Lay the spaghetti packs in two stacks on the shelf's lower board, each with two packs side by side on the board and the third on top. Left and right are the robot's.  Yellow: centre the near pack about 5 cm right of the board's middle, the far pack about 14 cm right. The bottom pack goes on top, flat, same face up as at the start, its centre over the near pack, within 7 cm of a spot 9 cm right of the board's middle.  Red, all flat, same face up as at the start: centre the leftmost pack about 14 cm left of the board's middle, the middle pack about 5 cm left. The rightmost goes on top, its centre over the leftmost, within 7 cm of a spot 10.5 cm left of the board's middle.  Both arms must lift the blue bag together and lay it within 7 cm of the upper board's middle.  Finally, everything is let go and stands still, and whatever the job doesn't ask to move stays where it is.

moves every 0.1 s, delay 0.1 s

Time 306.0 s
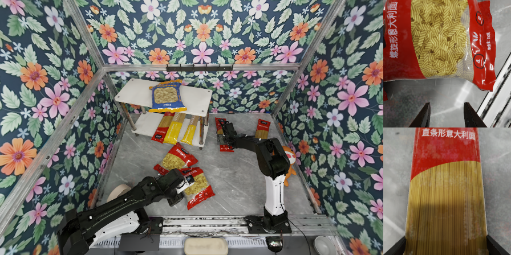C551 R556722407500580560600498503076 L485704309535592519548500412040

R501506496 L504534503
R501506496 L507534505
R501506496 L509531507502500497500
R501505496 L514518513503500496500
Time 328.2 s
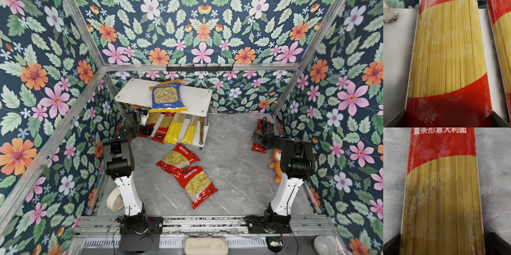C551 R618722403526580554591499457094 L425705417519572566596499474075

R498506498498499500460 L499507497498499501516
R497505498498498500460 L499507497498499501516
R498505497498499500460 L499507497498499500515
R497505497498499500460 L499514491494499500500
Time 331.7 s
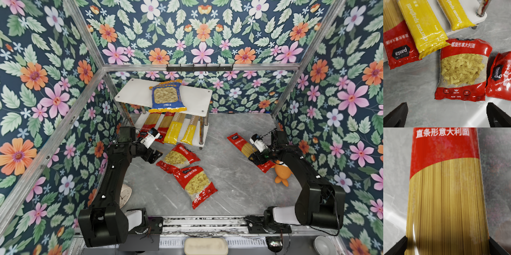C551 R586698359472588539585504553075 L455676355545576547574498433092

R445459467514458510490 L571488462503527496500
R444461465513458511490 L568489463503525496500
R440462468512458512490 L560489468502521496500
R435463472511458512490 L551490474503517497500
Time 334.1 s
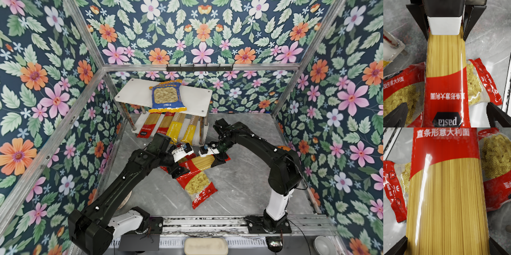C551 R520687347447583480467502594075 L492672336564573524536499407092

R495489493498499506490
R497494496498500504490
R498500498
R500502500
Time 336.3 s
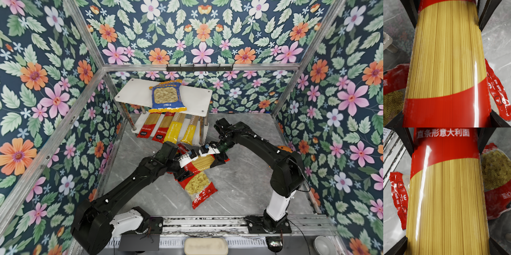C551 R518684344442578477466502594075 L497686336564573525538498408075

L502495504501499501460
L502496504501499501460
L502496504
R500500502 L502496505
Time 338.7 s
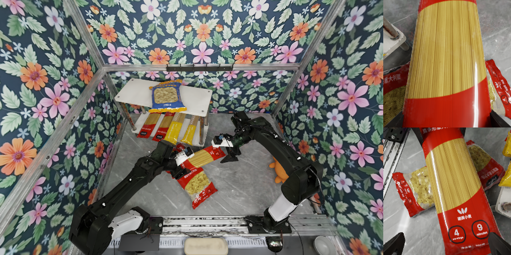C551 R533671348436577492486499599094 L491684339562571532546500411075

R536504514499527506500 L428514513495480502490
R529504515499523506500 L429516520494480502490
R525504514500520505500 L433517524493481501490
R517503511500515504500 L440516531493482500490
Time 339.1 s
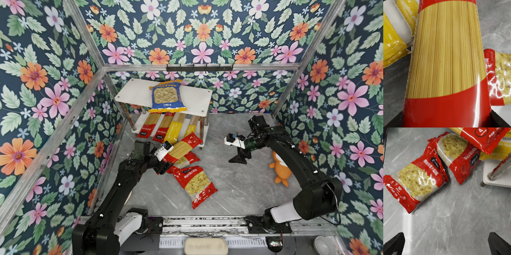C551 R547671350433574511516500599094 L463684350549570552570503429075

R512503509500511503500 L445515538493483499490
R507503507500507502500 L447506547496482499490
R504503506500504502500 L446498555500482499490
R502504505 L445496559502480499490
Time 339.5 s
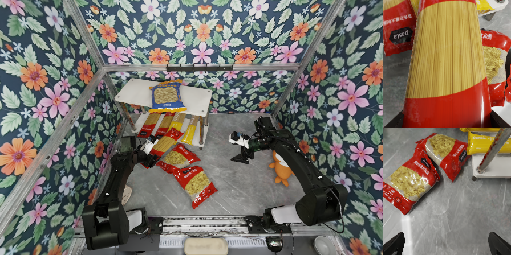C551 R549671352433573516523500597094 L446690360539575554582499443075

R502504504 L443498559501478499490
R502505503 L448504563500478499490
R502505503 L452507567499478499490
R501504503 L468511574498482500490
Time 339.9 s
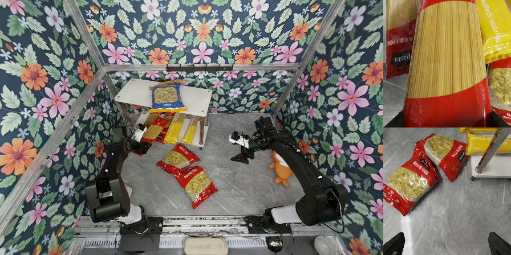C551 R550672352433572517525501597094 L429690382528573563592498461075

R500501502 L480513577499485500490
L492512569499488501490
L503511560499492501490
L506508544499494501490
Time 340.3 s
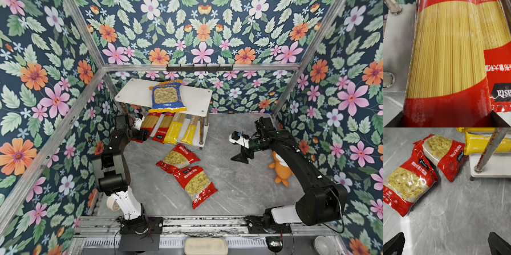C551 R550672353433572517525500597094 L425694402522573565595497470075

L503506533499494502490
L496504519499494502490
L492503510499494503490
L491502506499494503490
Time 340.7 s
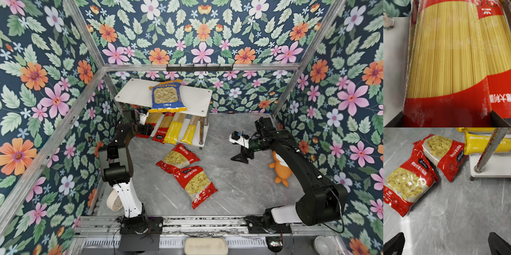C551 R550672353432572517525500597094 L429695411523573565595497470075

L492502505499495503490
L492502505499495502490
L493501505499495502490
L494502505499496502490
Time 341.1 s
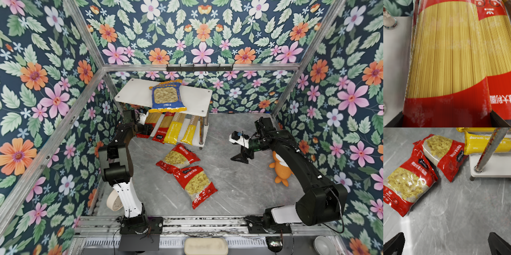C551 R550672353432572517525500597094 L428695411521573565596498472075

L496502503499497502490
L498502501
hold
hold
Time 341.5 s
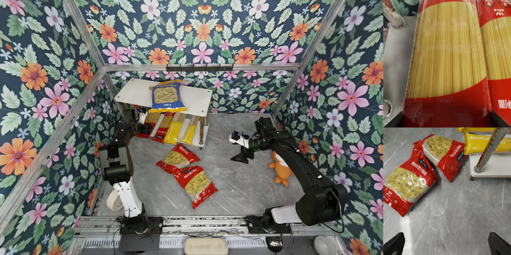C551 R550672353432572517525500597094 L426696412517574565597499475075

hold
hold
hold
hold
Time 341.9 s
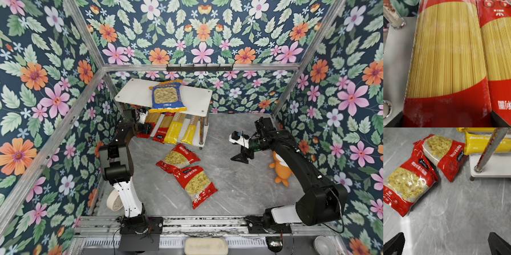C551 R550672353432572517525500597094 L426696412518574565597499475075

hold
L501505502
L502509505
L503514509
L504517512
L504514513
L502514511
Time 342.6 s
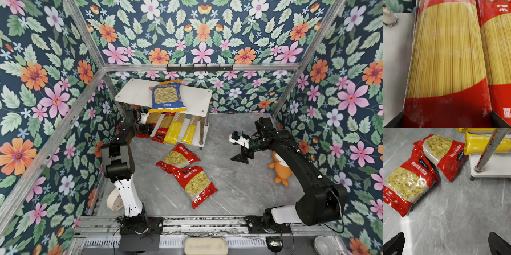C551 R550672353433572517525500597094 L428699415519574564596499474075

L499512506
L498510502
L498509500499498500516
L498509499498498500516
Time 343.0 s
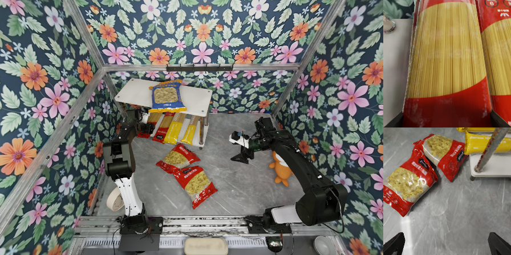C551 R550672353433572517525501597094 L428700417519573566596499473076

L498509499498498500515
L498516493495499500500
L499525487491499499500
L498526486491499499500
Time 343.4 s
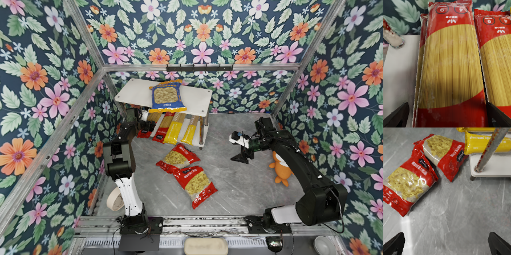C551 R550672353433572517525501597094 L428696421518568571596502473089

L498516483491499499500
L497505482491499499500
L496490476493499500500
L494477471496499500500
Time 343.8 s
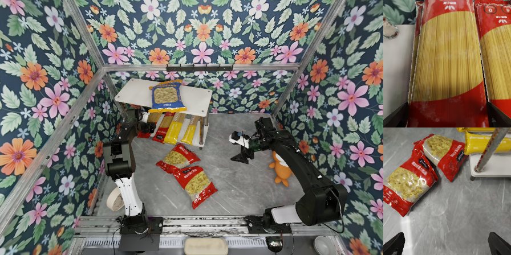C551 R550672353433572517525501597094 L429700417519573566596499473089

L488466457
L484462445
L483456438
L485453438
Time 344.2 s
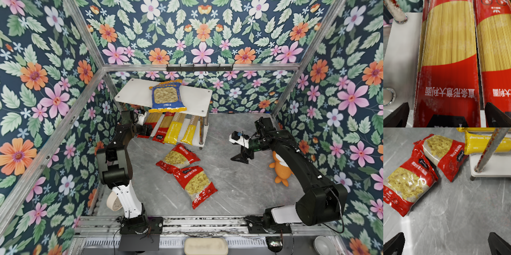C551 R550672353433572517525501597094 L424692406517574566597499477089

L488458436500504500500
L490467431499505499500
L493481434497505499500
L496488441496505498500
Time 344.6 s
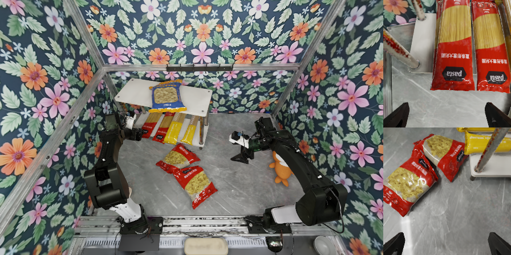C551 R550672353433572517525501597094 L416677386514571569598501479089

L501494455496505498500
L504498465497505498500
L506500476497505498500
L507501484498505498500
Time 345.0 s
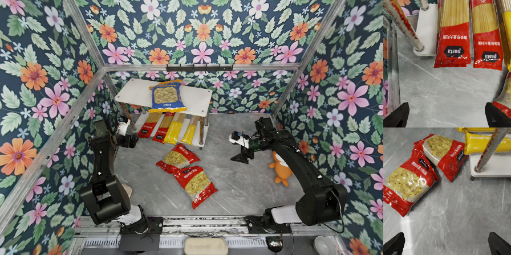C551 R550672353433572517525501597094 L414675376515573567597501478089

L507500490499504498500
L507499491499503498500
L506499492499503498500
L506499492499503498500
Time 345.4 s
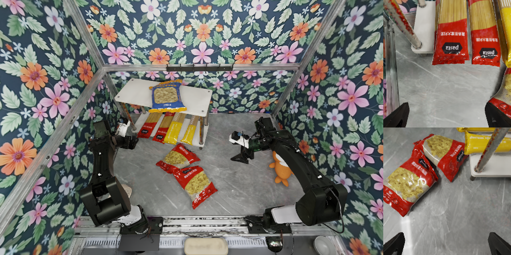C551 R550672353433572517525501597094 L415676375516573566597500476089

L505499493
L503499495
L502500497
hold
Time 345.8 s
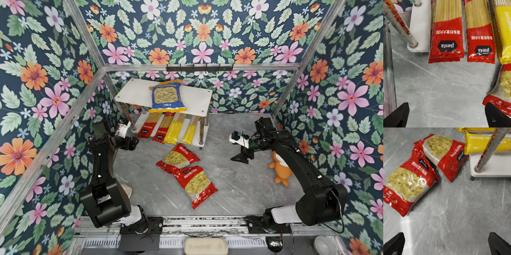C551 R550672353433572517525501597094 L416675373519573566597499474089

hold
hold
hold
hold
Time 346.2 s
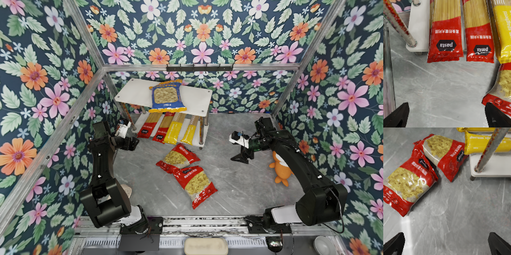C551 R550672353433572517525501597094 L416675373519573565596498474089

hold
hold
hold
hold
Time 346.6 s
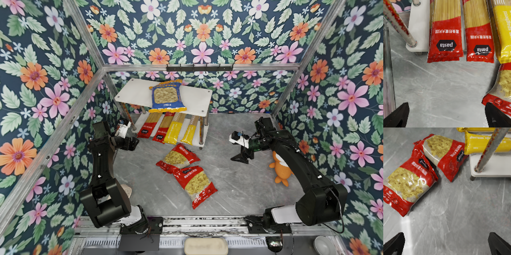C551 R550672353433572517525501597094 L416675373519573565596498474089

hold
hold
hold
hold
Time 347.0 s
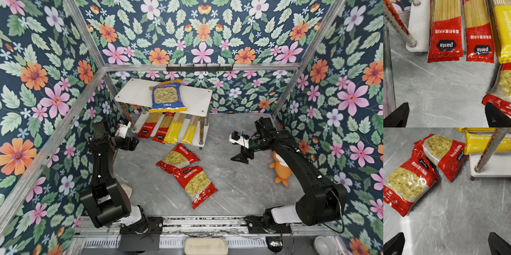C551 R550672353433572517525501597094 L416675373519573565596498474089

done
